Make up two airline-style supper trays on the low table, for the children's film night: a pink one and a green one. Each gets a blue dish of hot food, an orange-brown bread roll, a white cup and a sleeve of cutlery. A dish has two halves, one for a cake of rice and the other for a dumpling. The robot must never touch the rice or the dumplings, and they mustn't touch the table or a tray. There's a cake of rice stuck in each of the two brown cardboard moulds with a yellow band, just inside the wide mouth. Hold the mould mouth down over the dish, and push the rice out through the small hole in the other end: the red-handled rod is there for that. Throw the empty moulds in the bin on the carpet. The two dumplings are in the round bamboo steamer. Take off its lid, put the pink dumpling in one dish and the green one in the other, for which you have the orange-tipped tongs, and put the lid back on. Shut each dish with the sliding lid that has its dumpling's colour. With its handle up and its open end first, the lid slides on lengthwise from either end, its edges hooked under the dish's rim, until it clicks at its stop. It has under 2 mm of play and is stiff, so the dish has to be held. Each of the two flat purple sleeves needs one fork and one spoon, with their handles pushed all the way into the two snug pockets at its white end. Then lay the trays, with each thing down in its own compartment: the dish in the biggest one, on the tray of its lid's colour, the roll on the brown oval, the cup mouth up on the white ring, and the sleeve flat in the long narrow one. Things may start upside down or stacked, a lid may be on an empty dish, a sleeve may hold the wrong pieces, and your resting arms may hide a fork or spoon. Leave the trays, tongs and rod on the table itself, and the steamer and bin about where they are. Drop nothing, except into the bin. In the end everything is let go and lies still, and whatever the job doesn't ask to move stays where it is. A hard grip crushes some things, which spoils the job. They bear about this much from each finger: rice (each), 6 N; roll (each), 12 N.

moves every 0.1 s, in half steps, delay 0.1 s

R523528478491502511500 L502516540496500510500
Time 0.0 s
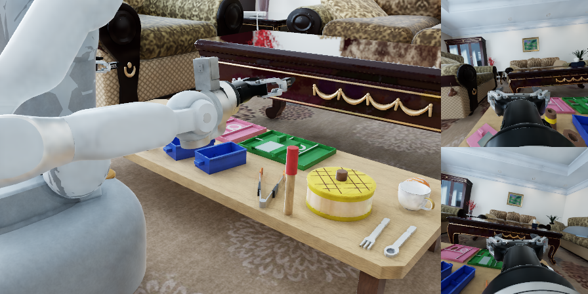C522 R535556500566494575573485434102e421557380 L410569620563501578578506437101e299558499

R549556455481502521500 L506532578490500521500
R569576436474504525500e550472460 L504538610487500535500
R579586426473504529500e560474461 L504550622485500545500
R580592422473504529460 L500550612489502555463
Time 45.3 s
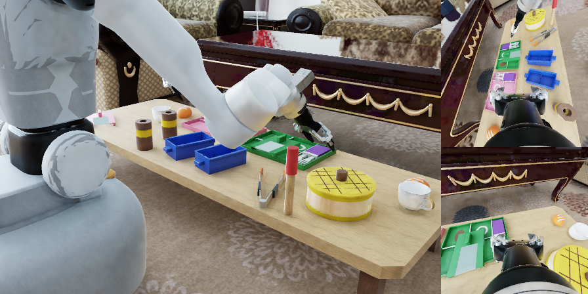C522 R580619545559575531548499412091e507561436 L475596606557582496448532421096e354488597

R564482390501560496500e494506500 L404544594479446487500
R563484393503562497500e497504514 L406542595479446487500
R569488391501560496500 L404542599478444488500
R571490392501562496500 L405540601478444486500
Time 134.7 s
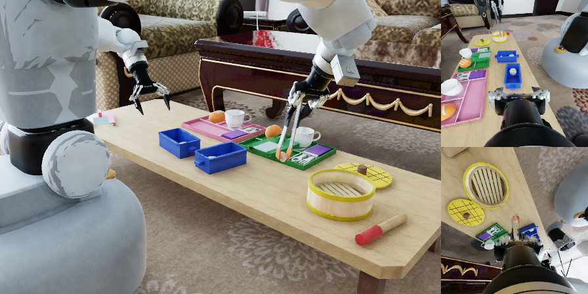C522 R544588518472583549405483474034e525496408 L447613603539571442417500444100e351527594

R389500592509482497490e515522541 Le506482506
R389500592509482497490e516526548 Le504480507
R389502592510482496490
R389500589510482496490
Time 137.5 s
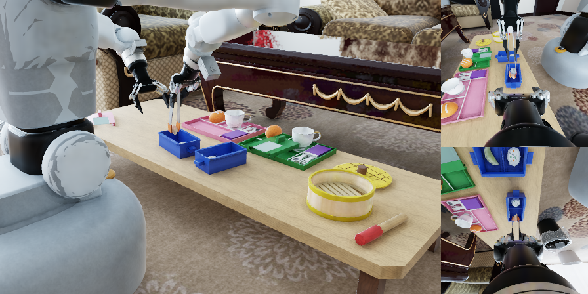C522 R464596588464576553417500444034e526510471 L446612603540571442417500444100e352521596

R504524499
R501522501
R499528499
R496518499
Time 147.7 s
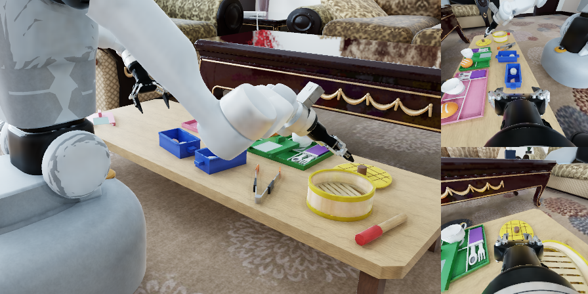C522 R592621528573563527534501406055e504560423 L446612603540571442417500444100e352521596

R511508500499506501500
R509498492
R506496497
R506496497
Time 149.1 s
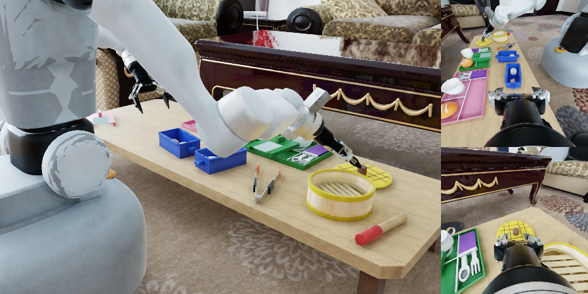C522 R598626530574564522529501404055e504563433 L446612603540571442417500444100e352521596

R527530507
R525528506
R518520504
R511512503
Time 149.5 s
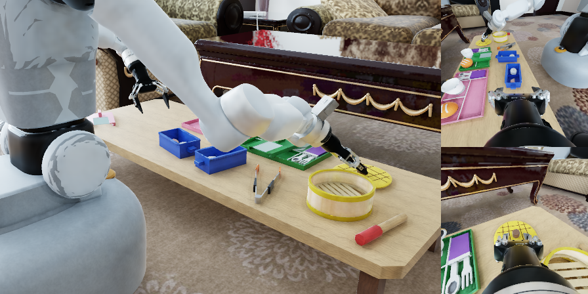C522 R604631532573564522528500404055e504563438 L446612603540571442417500444100e352521596

R503506503500500500460
R499504504501500501460
R496502504501500501460
R497502503500500500474
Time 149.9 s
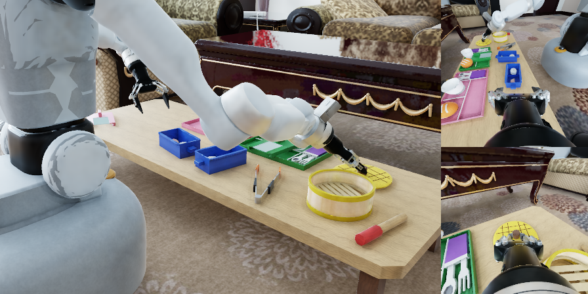C522 R605632532573564522528501404027e505563439 L446612603540571442417500444100e352521596

R497502503500500500474
R497502503500500500474
R497478503
R497456503
R506424497
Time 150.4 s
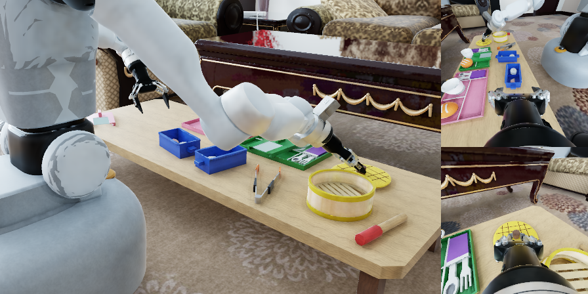C522 R604630532573565522528500404027e505562438 L446612603540571442417500444100e352521596

R513410490501498499490
R488414453503490497490
R459426417503482497490
R432458390499486499490
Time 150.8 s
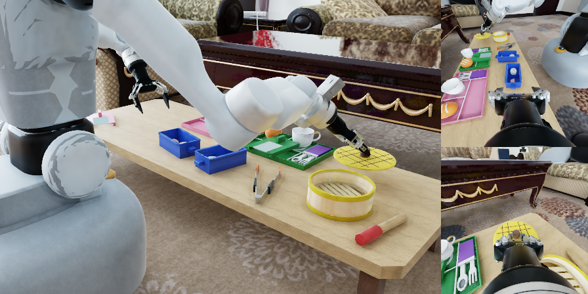C522 R603615525572564525532501405027e506558426 L446612603540571442417500444100e352521596

R418472396501492499490e463466362
R412482401e456462375
R415482401
R430480420
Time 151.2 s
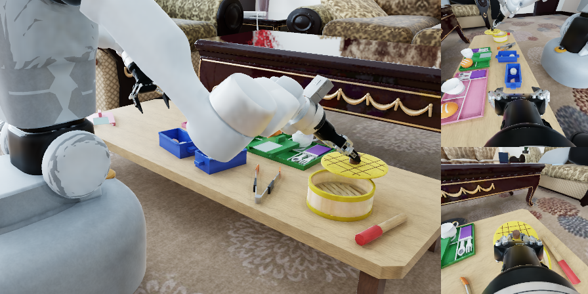C522 R587611502571564529536501407027e501550398 L446612603540571442417500444100e352521596

R441482434
R469488466
R490492490
R501492501
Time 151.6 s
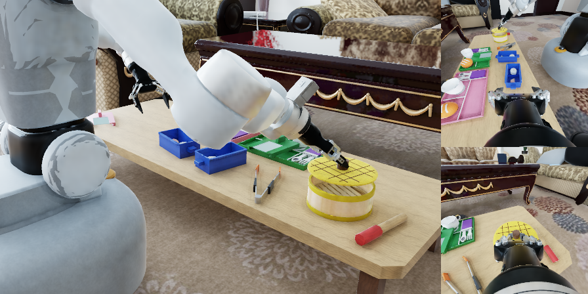C522 R577609492571565529537501407027e497540385 L446612603540571442417500444100e352521596

R504492501
R504494501
R504494501
R504494501
R503494500
R503496500
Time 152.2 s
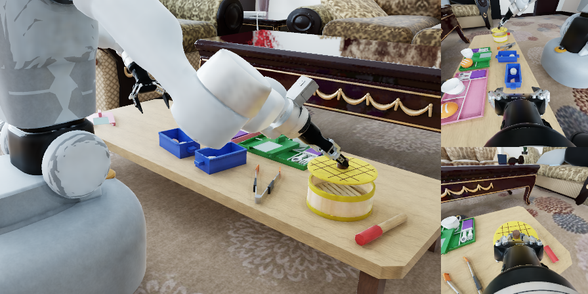C522 R577608492571564529537501407027e497540385 L446612603540571442417500444100e352521596

hold
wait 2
R500518500500500497490
R500536500
R492546500
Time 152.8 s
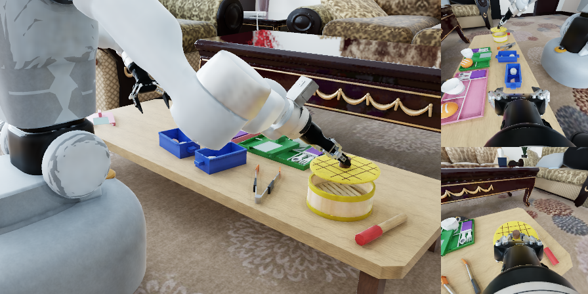C522 R578609492572562529537501407027e497541386 L446612603540571442417500444100e352521596

R496538499
R499524501
R497518500
R496508501500500500520
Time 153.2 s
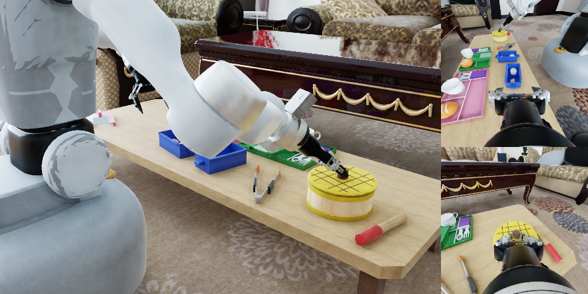C522 R578615492572563529537501407027e496544387 L446612603540571442417500444100e352521596

R496504501500500500520
R496504501500498500517
R494506503500498500505
R494508500
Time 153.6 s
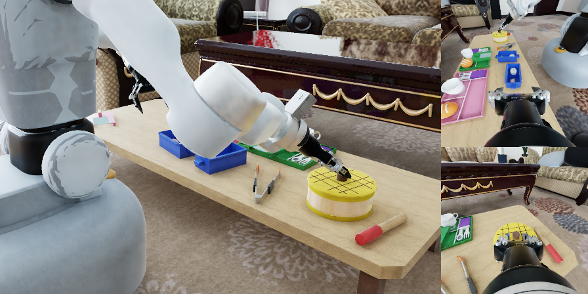C522 R578615492573562530537501407046e496544387 L446612603540571442417500444100e352521596

R496506499
R497504500
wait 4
R476478490 L520502466504488496500
R454454481 L540502430510474493500
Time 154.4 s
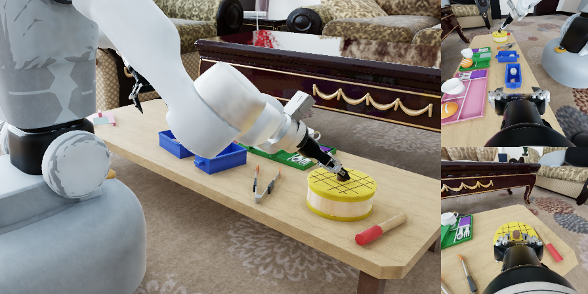C522 R577616491572562529537500407046e496543386 L448612603542572444419502442100e350520596

R443444508491492511500 L547504385509466492500
R440448536484484521500 L555502365509460489500
R454448587484480524500 L553504359506454486500
R459460621483480525500 L551504361503448483500e449532471
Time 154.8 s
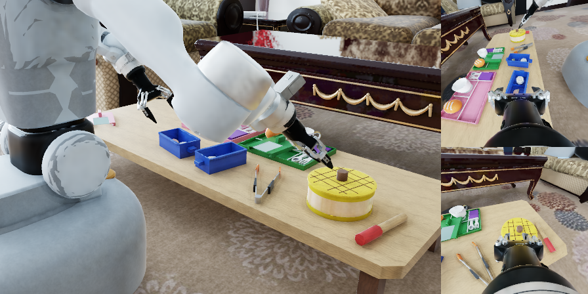C522 R565608494562573527544497410046e499539387 L460613586561572467442513420100e335519592

R467472644488482522490 L544508370496444484500e473554476
R477478643491484517490e552548639 L545508375492444483500
R480490640493486515493e562512638 L545512386486444486500
R484494638491486514500 L542518386479444487500
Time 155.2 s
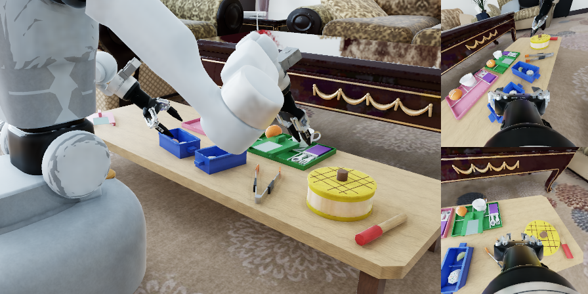C522 R556605521545585527555497417037e507551411 L471615566577563499484517403100e332531587

R484502636490488513500 L538522399479444487500
R489504634491490511500 L536528406479444490500
R490510633491490511500e544446636 L532534418483442494500e575652402
R493514630493490510500e534436638 L531536431489442494500e576648375
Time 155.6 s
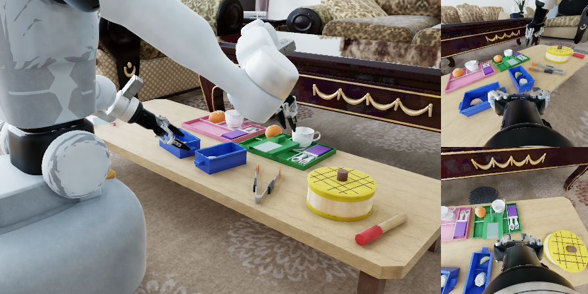C522 R552606546535590526562498421037e517548436 L478619550579558522523506403100e344552580

R496524624493492507500 L519540451493452496500
R503518567494498503500e506462578 L507528476497476500500e539546448
R508506514e505482523 L500512497500494503500e521504499
R513500493e503494497 L500502503e518486521
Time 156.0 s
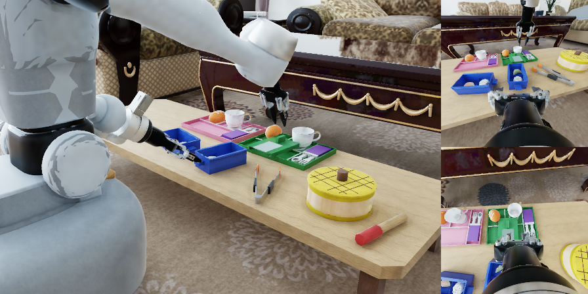C522 R548610569528593524567499425037e521538460 L482625540569558543553500415100e358574561

R504498496e501498499 Le520484523
R503498497e501498499 Le520484523
Re501498499 Le520484523
R495514549499496504500 L504514493500484500500
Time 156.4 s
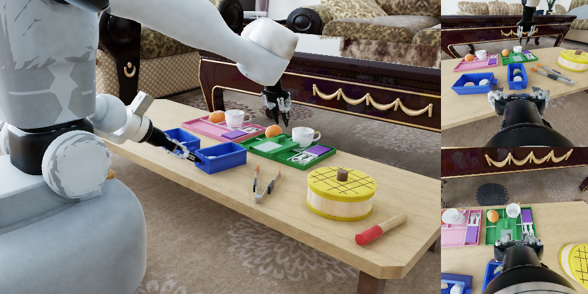C522 R549610569528593523566499425037e521536461 L483625540569558543553500415100e361572564

R489534575497494508500 L504514493500484500500
R489544572496494507500e488454590 L503510486
R510530527 L499504504
R514508503
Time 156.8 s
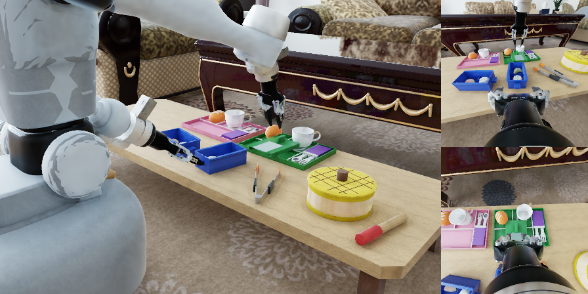C522 R546616581522595523569501428037e520531473 L483626539566558548558500419100e365574561

R507498499
R500500500
hold
hold
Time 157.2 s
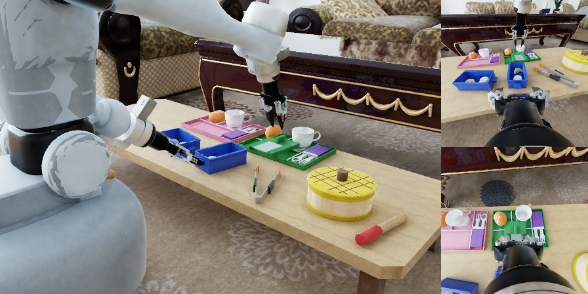C522 R548616581523595522569500428037e519530475 L483627539566558548558500419100e366574562

hold
R504518507 L511510509
R510536513 L525522517
R510546510 L531524523
R511544506e493486527 L531522523e499510484
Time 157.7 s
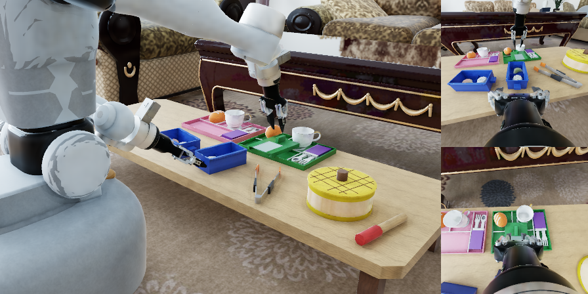C522 R549620583523595523569501428037e518531477 L486630541566558547558500419100e367574562

R510540504e495480527 L527520522e495512480
R518532504 L521524519
R511522503 L514516511
R506514500 L510508507
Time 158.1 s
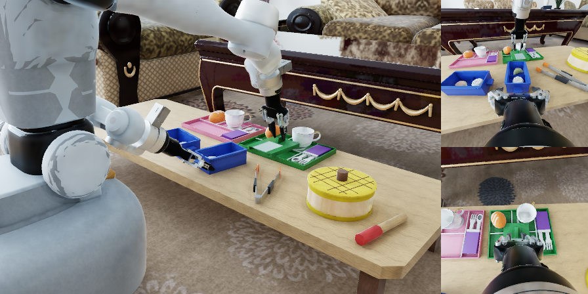C522 R550627585523595523569501428037e516529482 L491633545566558548558500419100e368575559

R501508499500500500464e501488507 L506502503501502499460
R497504500500500500464e503486506 L503500503501502499460
R501498501499498499476 L499500501500500500460
R499500501500498500490 L500500500500500500460
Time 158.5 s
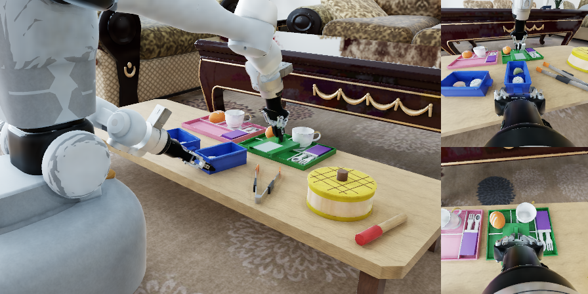C522 R551629585523595522569501427012e516528483 L492634545567557548558501418076e368575559

R499500501500500500489 L500500500500500500460
R499500501500500500489 L500500500500500500460
R493496496
R487494490
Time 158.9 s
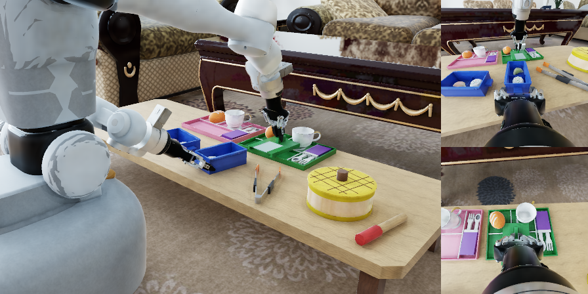C522 R551629584523595522569500428012e516528483 L492634545567557548558501418076e368575559

R483492486 Le490506490
R480492486 Le489508489
R470484490501508499490e514478489
R465476495503514497490e513474493
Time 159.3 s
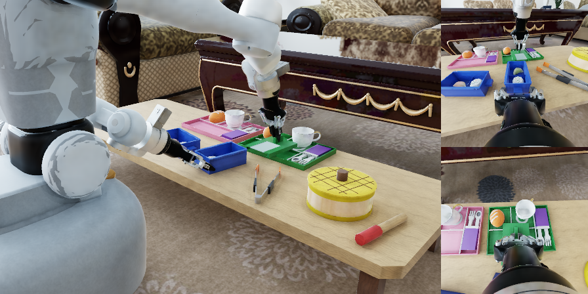C522 R548628581523595522567501426012e518527479 L492634546567557548558501418076e367576558

R463468500501514496490
R462468498503518497490
R475478503503510500490
R487490504
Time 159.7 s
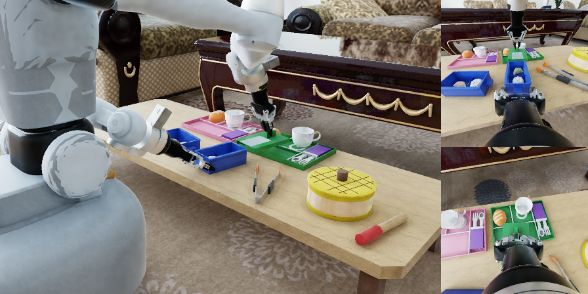C522 R541623581528594520558500419012e520524478 L492634546567557548558501418076e367576558

R503496500
R503496500
hold
hold
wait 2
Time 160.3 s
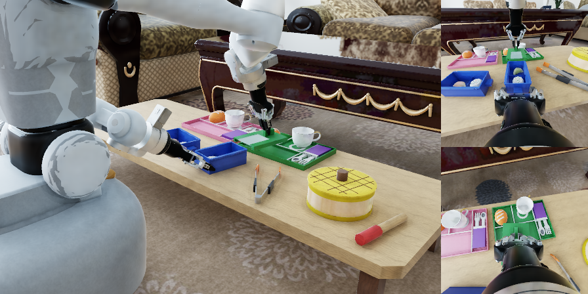C522 R540622581528594520558501419012e520524478 L492634546567557548558501418076e367576558

hold
R487500501500494500490
R477502503500486503490
R480502503500488503490
R490502496
R490502493
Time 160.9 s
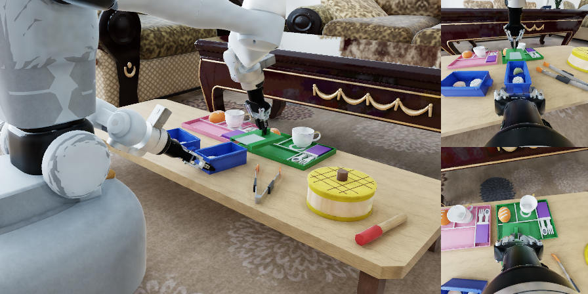C522 R537622581525594522563502422012e521524477 L492634546567557548558501418076e367576558

R492502491
R497504491
R499506493e503488500
R501506493500502500490e503486503
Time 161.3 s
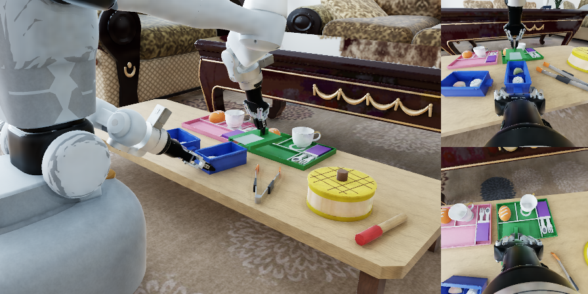C522 R535622580524594522563502423012e521524476 L492634545567557548558501418076e367576558

R503502492500504497490
R500502489500508497490
R495504486500508500490
R492506483499508501490
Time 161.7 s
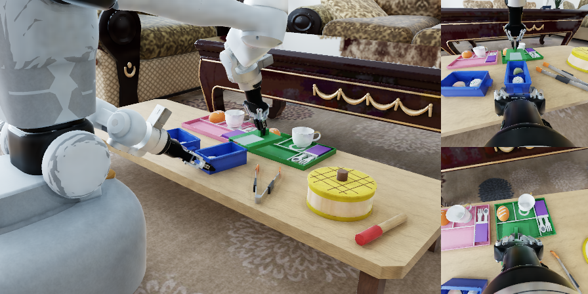C522 R536621579527594522560502420012e522522476 L492634545567557547558500418076e367576558

R490508487
R486510494 L500500506
R486510494 L500500506
R486510494 L500500506
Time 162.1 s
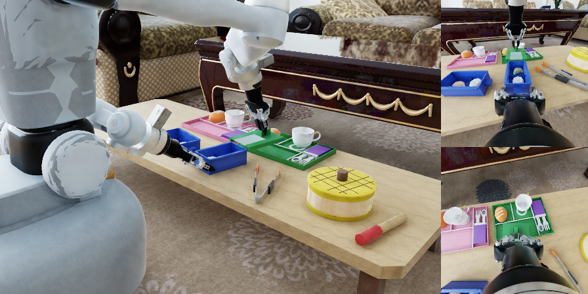C522 R537621578528594521558501418012e522522475 L492634545567557547557500418076e367576558

R486510494 L500500506
R486510494 L500500506
R486512494 L500500506
R486512494 L500500506
R486512494 L500500506
R486512494 L500500506
R486512494 L500500506
R486512494 L500500506
R486512494 L500500506
R492512497 L500500506
R496512501 L500500506
R499510504 L500500506
R503508506 L500500506
R507506507 L500500503
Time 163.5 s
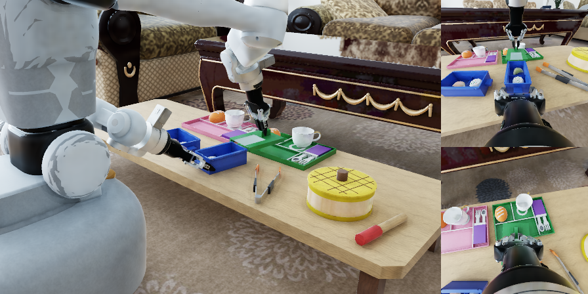C522 R537621578527594521558502418012e522522476 L492634545567557547558500418076e367576558

R507504507
R503502503
hold
hold
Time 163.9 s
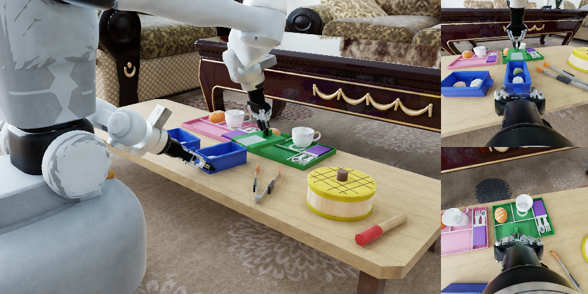C522 R538622579527594520558501418012e521522477 L492634546567557548558501418076e367576558

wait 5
R494498511500492500490
R490496518501484501490
R496496513500490500490
R500498497
R493500493
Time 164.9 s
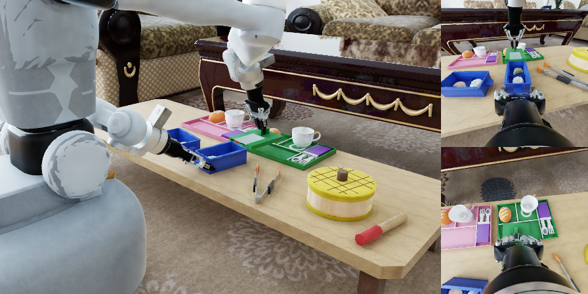C522 R536621581525594522563502423012e521522478 L492634546567557548558501418076e367576558

R494500494
R500502492
R506502492
R506504492500504500490e503488500
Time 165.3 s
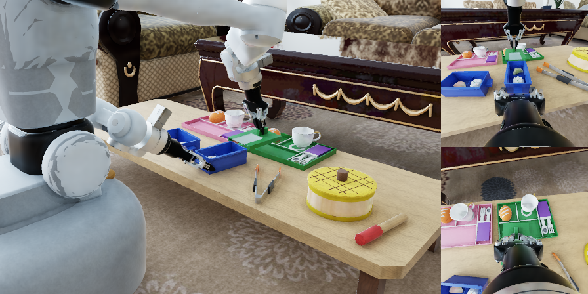C522 R535621581525594523564502423012e521521477 L492634546567557548558501418076e367576558

R503504489500506500490e504488499
R503500489500506500490
R500500486500508500490
R495502483500510500490
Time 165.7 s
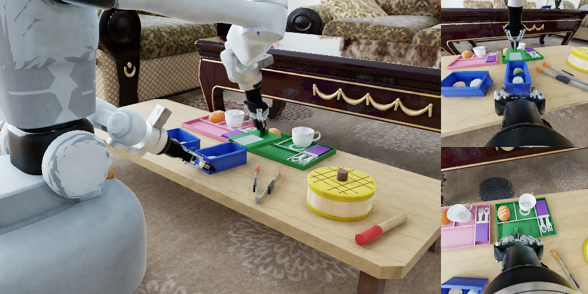C522 R536621579526594522561502421012e522520477 L492634545567557547557501418076e367576558

R492504489499506501490
R489506494
R487508496 L499500504
R487508496 L499500504
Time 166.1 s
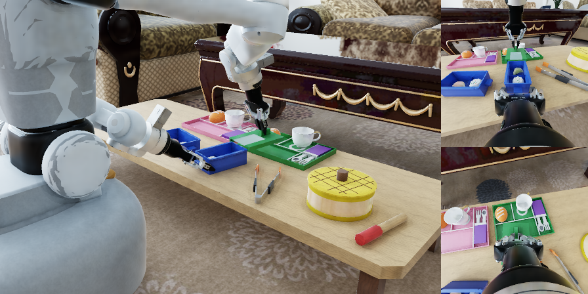C522 R536621578528594521558501418012e522520477 L492634545567557547557500418076e367576558

R487508496 L499500504
R487508496 L500500503
R487508496
R487508496 L499500504
R487508496 L499500504
R487508496 L500500503
R487508496 L500500503
R487508496 L500500503
R487508496 L499500504
R493508499 L499500504
R497508503 L500500503
R500506503 L500500503
R506504506 L500500503
R510504507
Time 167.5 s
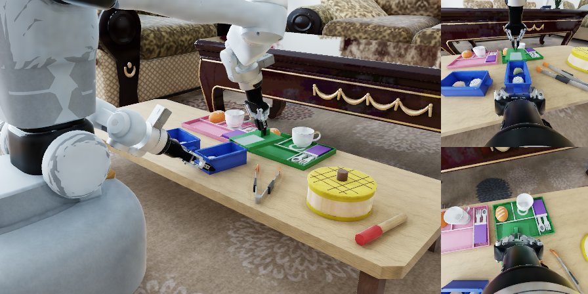C522 R536621579526594520558501419012e522520477 L492634545567557547558500418076e367576558

R513502507
R511498503
R507498501
R506498500
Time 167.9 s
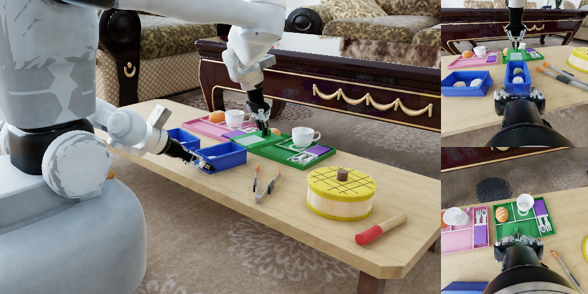C522 R537622580526595520558502419012e521521478 L492634546567557548558500418076e367576558

R506498500
R506498500
R506498500
R504498501
R504498501
R503498500
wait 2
R497498508500492500490
R491498514499486501490
R489500506499490501490
R486502497
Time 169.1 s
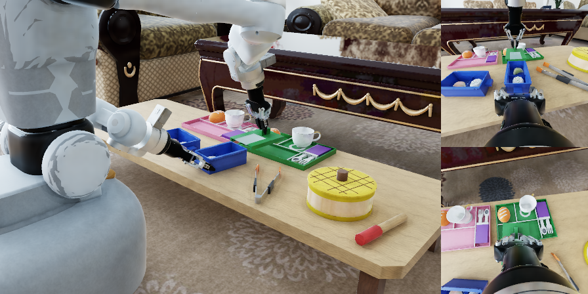C522 R537621581524595522562502422012e521520479 L492634546567557548558501418076e367576558

R490504493
R497504491
R500504492
R500504492499502501490
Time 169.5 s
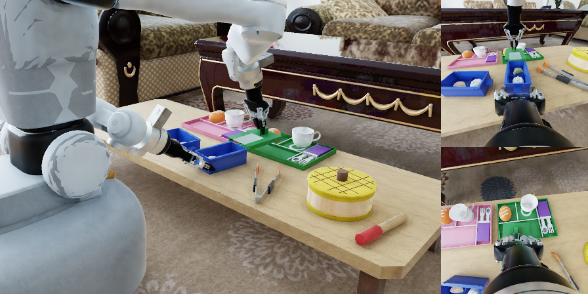C522 R535621581524595522563502423012e521520478 L492634546567557548558501418076e367576558

R499504490499506501490
R497504489500508500490
R493504487500508500490e503494497
R490504484499508501490e503494497
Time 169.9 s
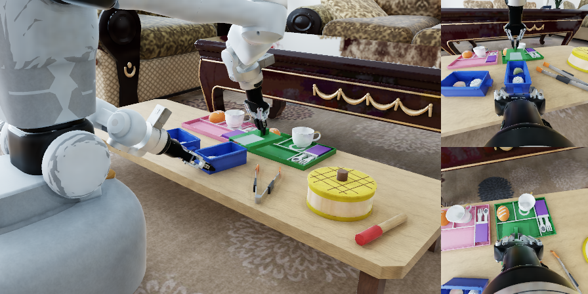C522 R536621579525595521560502420012e522520478 L492634546567557548558501418076e367576558

R489504489
R486506494
R486508494 L500500506
R486508494 L500500506
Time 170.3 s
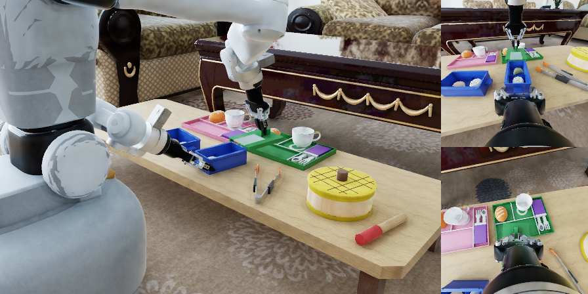C522 R536621578527594520557502418012e522519477 L492634545567557547557500418076e367576558

R487508496 L501500504
R487508496 L501500504
R487508496 L500500506
R487508496 L500500506
R487508496 L501500504
R487508496 L501500504
R487508496 L500500506
R487508496 L500500506
R487508496 L501500504
R492508500 L501500504
R497508503 L500500506
R499508504 L500500506
R503506506
R508504506
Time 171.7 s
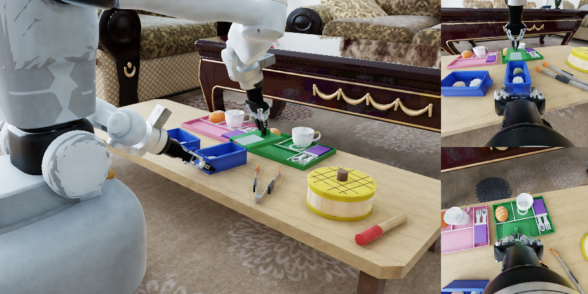C522 R536621579525595520557502418012e522519478 L492634545567557547558500418076e367576558

R511502506
R507502504
hold
hold
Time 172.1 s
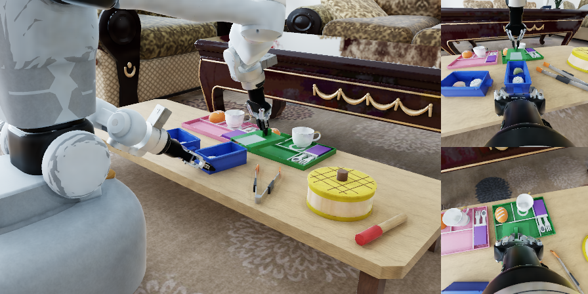C522 R537622580525595520557502418012e521519479 L492634546567557547558500418076e367576558

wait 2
R499500504500492500490
R494500508499486501490
R496498501499490501490
R494496497
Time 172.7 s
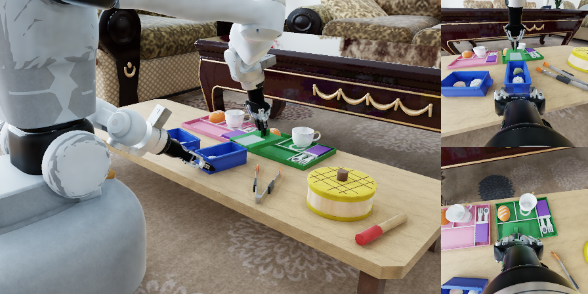C522 R536622580523595520562502421012e521519479 L492634546567557548558500418076e367576558

R496498493
R501500493499502499490
R506500492
R507500493
